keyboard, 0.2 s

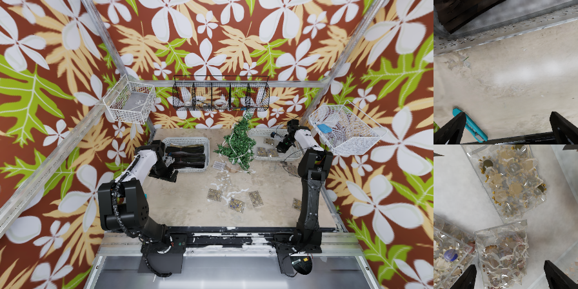R 461 770 603, 4 96 28, 64 -24 73, 77. L -272 702 331, -1 100 -1, 97 0 -25, 90. Camera 800, 0 78 63, 100 0 0

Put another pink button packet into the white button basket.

R> a13 r26 s20 k3 q2 z9
